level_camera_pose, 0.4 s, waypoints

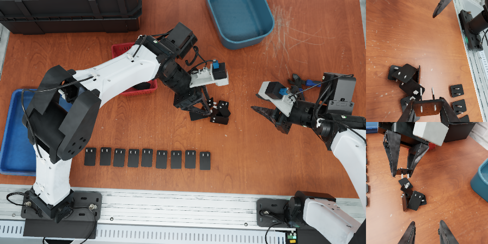R 202 737 251, -74 54 40, 42 -9 90, 31. L 74 773 253, 67 65 -36, -9 -42 -91, 29. Camera 855, 2 96 26, 100 -2 0
R551684313426554540542491590031 L519693313567565464491458409029

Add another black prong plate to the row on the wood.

R544683312408530527517468593030 L521688313585539464498435424022
